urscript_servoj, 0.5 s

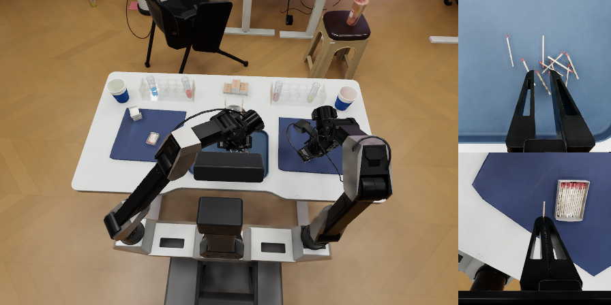R joints 4 98 -62 45 5 -32, 266 -292 70, 19 14 -97, 60 -80 0, 1. L joints -54 139 -128 63 16 -53, 308 -36 59, 42 -4 -91, 0 -100 4, 15. Camera -177 -21 909, 47 1 -88, 2 -100 1
servoj([0.0779, 1.7050, -1.0773, 0.7831, 0.0899, -0.5588]) # right
rq_move(253) # right
servoj([-0.9466, 2.4311, -2.2305, 1.1017, 0.2809, -0.9228]) # left
rq_move(215) # left

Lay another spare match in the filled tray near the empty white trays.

servoj([0.0066, 1.7903, -1.0714, 0.6994, 0.1013, -0.6323]) # right
rq_move(255) # right
servoj([-0.9068, 2.5156, -2.2842, 1.0627, 0.2704, -0.8825]) # left
rq_move(216) # left
